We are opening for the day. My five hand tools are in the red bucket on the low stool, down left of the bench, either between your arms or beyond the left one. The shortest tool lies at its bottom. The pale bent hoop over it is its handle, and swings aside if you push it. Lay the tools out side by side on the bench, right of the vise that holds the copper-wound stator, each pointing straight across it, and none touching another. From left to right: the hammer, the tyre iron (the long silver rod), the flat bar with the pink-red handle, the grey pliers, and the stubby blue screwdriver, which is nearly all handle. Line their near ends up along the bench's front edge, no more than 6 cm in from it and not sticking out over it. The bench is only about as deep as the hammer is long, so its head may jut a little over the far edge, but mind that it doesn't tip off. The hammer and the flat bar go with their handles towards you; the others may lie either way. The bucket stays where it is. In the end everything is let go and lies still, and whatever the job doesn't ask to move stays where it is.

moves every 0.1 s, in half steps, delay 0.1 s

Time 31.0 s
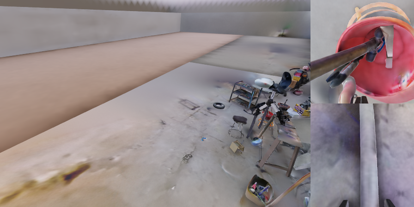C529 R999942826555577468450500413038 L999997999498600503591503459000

R493496501502504505500
R492468498496504503500 L504498486
R493440497491504500500 L510494474503498499500
R495414496485502499500 L515492450
R496388494478502496500 L516490430504494502500
R499356488468502494500 L514484418516492503500
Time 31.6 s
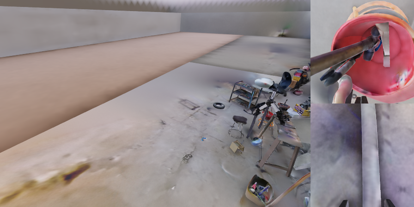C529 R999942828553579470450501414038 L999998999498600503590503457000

R503328484459502489500 L516478419531490504500
R499314517452500495532 L516480424547490504500
R490316555446500501532 L517486435556486504500
R479356601449500514517 L516496443561484502500
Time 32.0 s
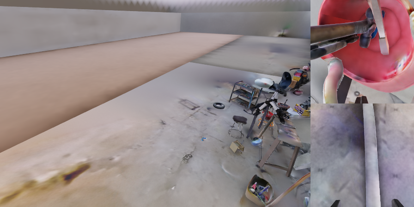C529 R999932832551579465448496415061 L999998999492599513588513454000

R481390624452496522500 L511506448562480500500
R480430632456494528500 L496524447560478504500
R473454627458496529500 L485534448561476507500
R469470622459496529500 L489538457562476505500
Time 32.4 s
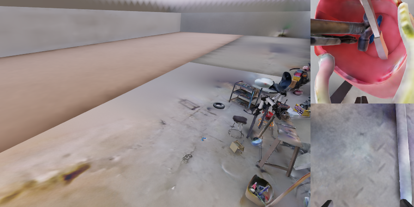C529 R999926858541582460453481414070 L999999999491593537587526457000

R470476619459496527500 L485538462564478506500
R476484615457492526500 L472536476562478509500
R481494615458490524500 L459530487560480513500
R494504606459486521500 L453516502555482515500
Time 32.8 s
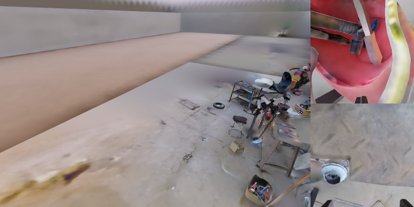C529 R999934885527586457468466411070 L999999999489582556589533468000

R505508597463486518500 L450504512550486515500
R520506585464486512500 L452484522540490514500
R531504574464486505500 L454470527531494515500
R541500568465486499500 L459460531524498516500
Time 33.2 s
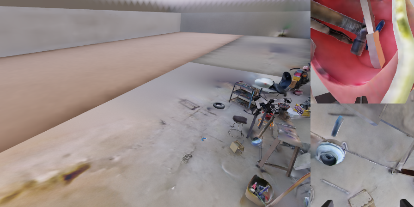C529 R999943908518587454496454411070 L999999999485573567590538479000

R549504570467484495500 L467462528522500515500
R558508578466482493500 L469466527520502514500
R567510587467480491500 L470468526517502515500
R576512600466478484500 L472472522516502514500
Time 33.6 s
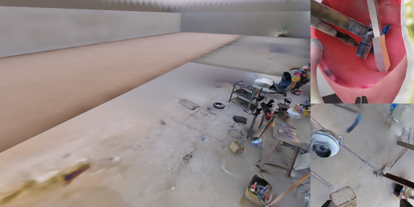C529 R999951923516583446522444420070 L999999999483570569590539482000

R593508613467476476500 L474478517512502512500
R605508629471472464500 L481484511506500510500
R604514640474472461500 L488490506504500506500
R593524648475468459500 L492496503
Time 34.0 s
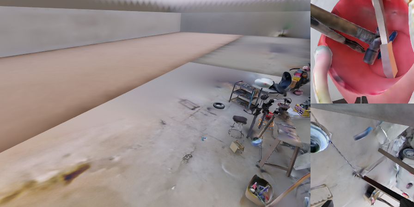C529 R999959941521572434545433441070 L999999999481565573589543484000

R589532657477466460500 L496498500
R578536659477464460500
R569536657476462462500
R557530642480462464500
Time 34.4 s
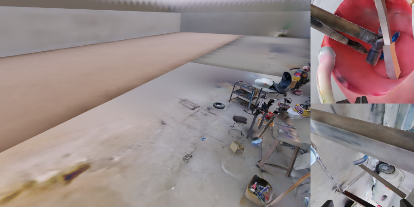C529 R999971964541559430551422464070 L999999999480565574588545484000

R548522627481464466500
R541506601485470471500
R537498586488476474500
R528482558495484478500
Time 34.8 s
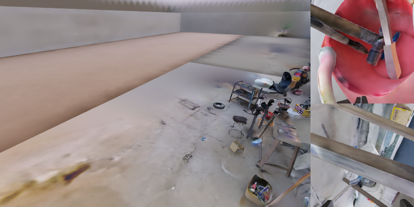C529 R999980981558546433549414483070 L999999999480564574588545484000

R523474540500490482500
R520470527503492484500
R520472527505494485500
R520474527505494485500
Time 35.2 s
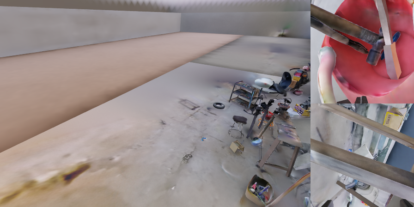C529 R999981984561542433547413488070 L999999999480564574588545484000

R518474528507494486500
R517478526506496487500
R512482521506496492500
R508484515505498494500
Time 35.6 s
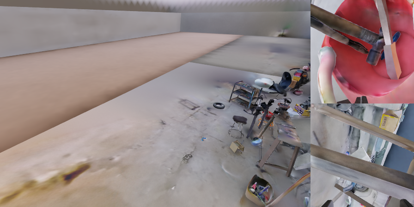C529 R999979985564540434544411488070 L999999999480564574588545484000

R505488509
R503490508
R503492508
R503492508
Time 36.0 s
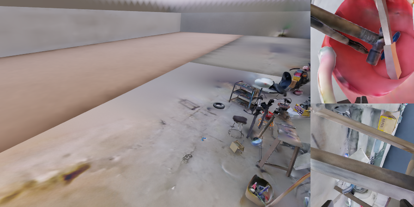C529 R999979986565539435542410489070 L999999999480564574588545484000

R502494505
R501496503
hold
hold
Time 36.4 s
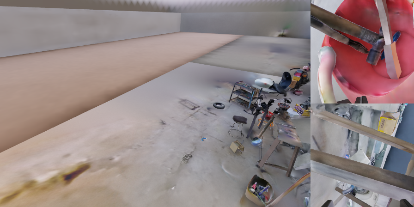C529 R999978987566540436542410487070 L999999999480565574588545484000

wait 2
L508480511498500499540
L515460520498500499540
L521460530492500494530
L538468531487500485507
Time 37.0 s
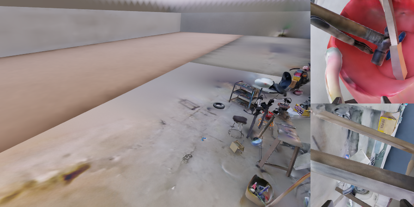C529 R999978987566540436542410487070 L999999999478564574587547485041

L545486537483502481500
L544498538482504478500
L546510544477506474500
L551514546475506468500
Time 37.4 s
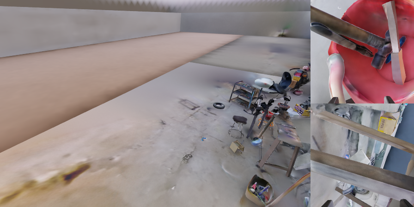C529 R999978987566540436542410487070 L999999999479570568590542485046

L557522547473506463500
L565528549473508459500
L570532549473512454500
L571534551475512450500
